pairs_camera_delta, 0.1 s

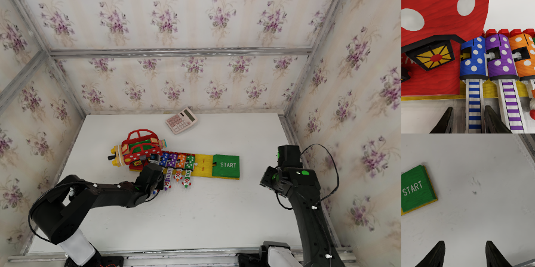R 261 182 786, 4 27 96, 87 46 -16, 50. L -195 182 955, 7 -15 99, 99 12 -5, 37. Camera 878, 1 -65 -76

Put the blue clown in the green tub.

R: position x=+0 y=+0 z=+0 rotation rx=+0.0 ry=+0.1 rz=-0.1 grip=+1 | L: position x=+8 y=-9 z=+6 rotation rx=+1.0 ry=+1.8 rz=-0.2 grip=-1
